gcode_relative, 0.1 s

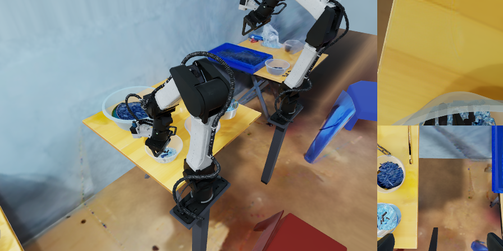R 274 -350 328, 50 1 -87, 2 -100 0, 94. L 247 274 23, 18 7 -98, 36 -93 0, 17. Camera -280 681 676, 52 -58 -62, -74 -67 0

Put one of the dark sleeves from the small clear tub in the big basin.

T2 G91 G1 X0.4 Y0.1 Z2.1 A0.0 B0.0 C0.0 S0.0
